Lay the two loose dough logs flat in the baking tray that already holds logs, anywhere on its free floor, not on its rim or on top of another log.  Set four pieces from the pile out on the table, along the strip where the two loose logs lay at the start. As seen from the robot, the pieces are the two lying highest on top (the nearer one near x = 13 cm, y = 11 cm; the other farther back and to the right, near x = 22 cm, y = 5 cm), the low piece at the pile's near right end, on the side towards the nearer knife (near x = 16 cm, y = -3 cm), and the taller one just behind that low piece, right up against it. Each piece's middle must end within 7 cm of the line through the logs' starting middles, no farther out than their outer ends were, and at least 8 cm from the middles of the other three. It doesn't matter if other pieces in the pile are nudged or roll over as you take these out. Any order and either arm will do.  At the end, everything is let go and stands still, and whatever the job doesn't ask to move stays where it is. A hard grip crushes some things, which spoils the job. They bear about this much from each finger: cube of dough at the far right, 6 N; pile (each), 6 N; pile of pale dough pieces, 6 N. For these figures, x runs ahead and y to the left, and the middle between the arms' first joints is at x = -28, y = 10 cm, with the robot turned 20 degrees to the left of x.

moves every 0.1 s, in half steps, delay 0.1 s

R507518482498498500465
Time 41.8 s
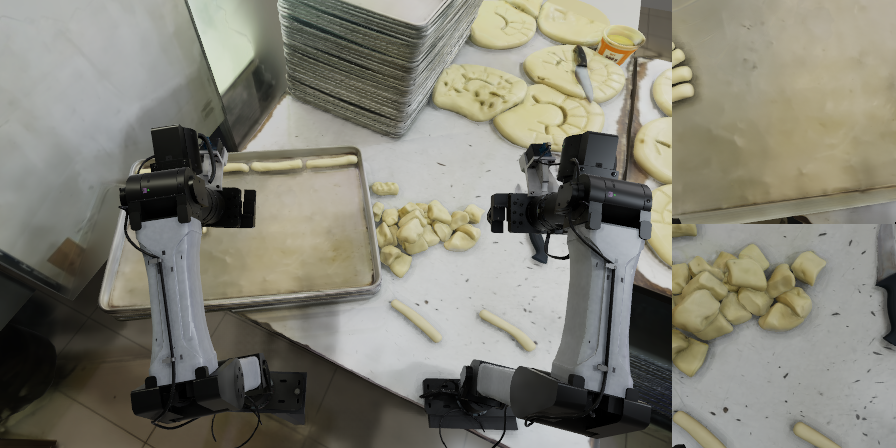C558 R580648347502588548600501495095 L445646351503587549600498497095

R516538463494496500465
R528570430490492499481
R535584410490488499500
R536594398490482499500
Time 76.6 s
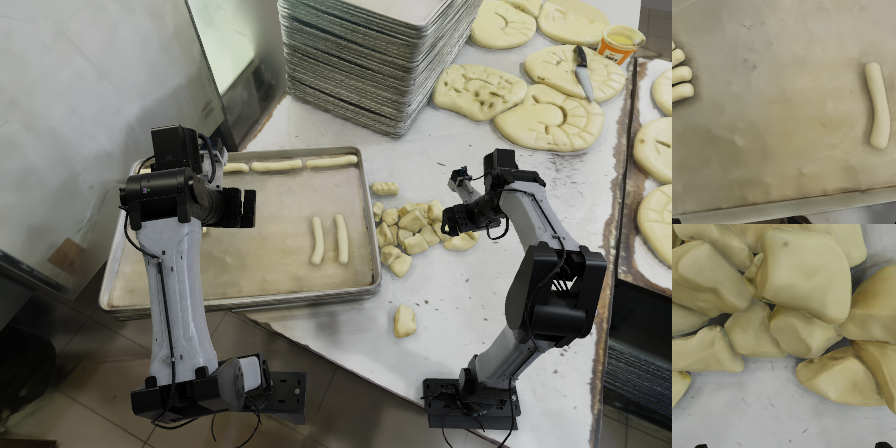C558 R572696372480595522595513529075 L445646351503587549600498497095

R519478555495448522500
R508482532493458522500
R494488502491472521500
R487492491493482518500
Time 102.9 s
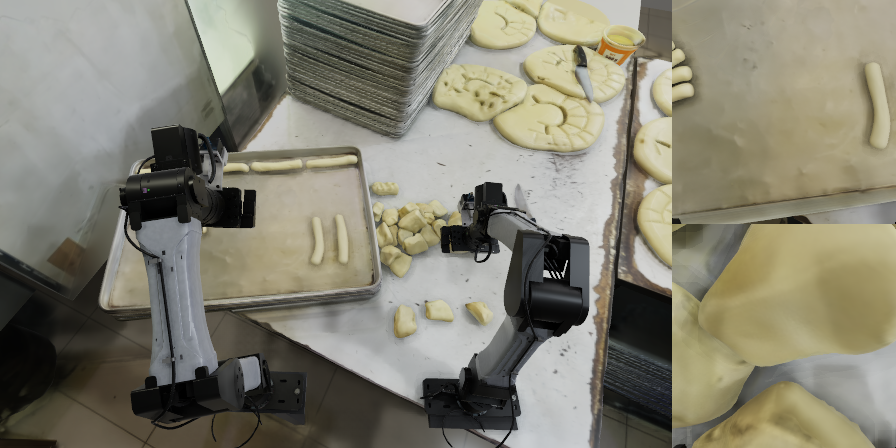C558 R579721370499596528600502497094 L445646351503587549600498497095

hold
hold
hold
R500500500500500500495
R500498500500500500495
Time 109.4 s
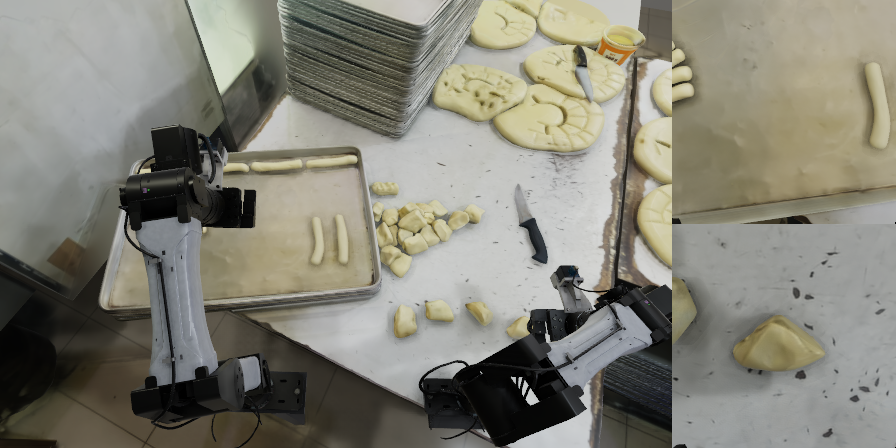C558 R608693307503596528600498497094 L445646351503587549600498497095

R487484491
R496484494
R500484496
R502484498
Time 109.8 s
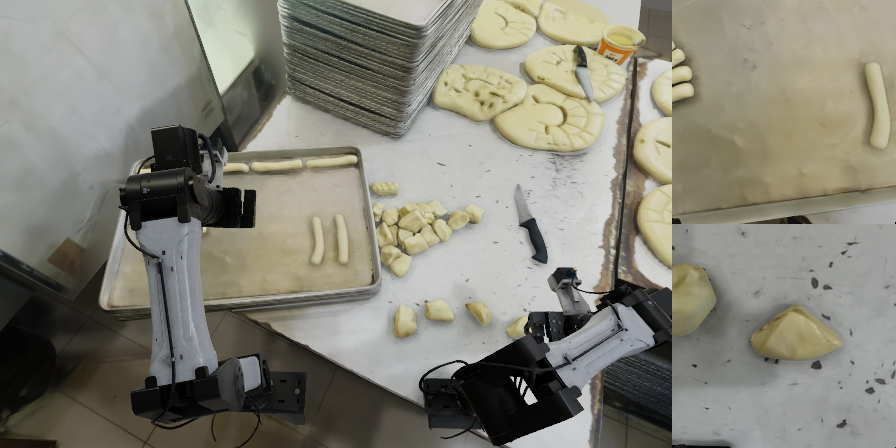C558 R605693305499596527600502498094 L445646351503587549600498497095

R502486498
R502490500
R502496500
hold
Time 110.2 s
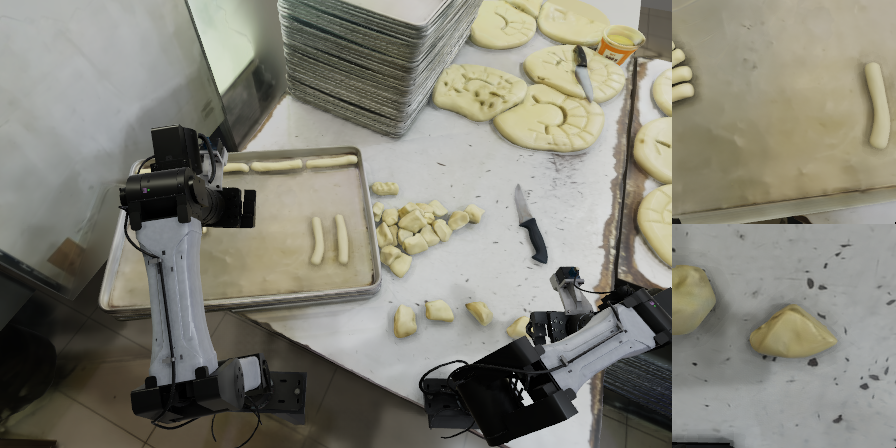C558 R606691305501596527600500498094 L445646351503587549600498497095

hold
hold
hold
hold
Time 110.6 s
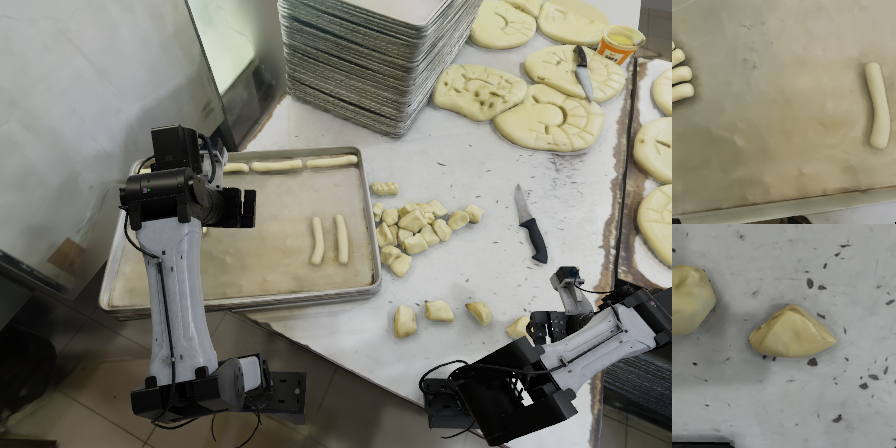C558 R606691305501596527600500497094 L445646351503587549600498497095

hold
hold
hold
hold
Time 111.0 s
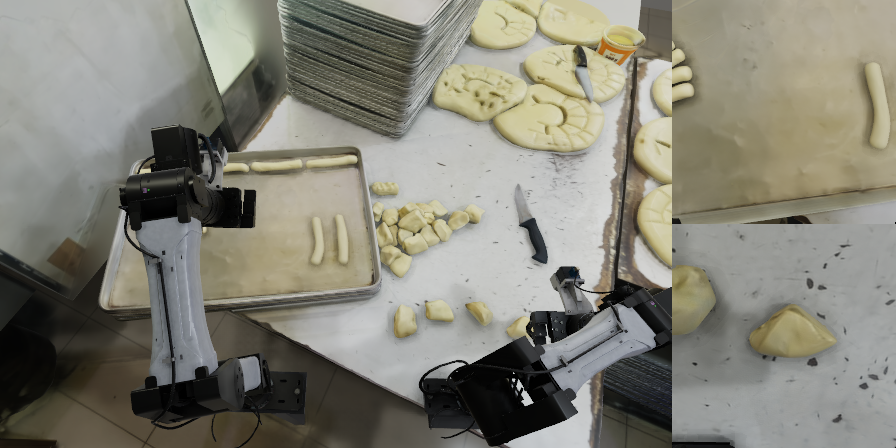C558 R606691305501596527600500497094 L445646351503587549600498497095

hold
hold
hold
hold
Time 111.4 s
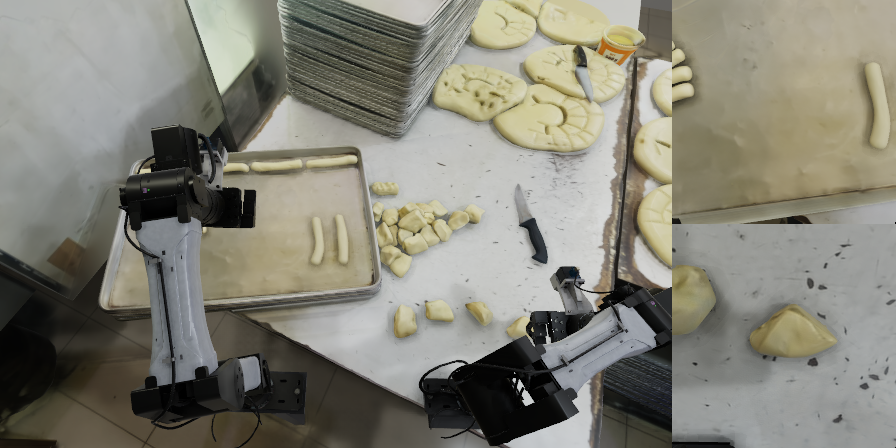C558 R606691305500596527600500497094 L445646351503587549600498497095

done
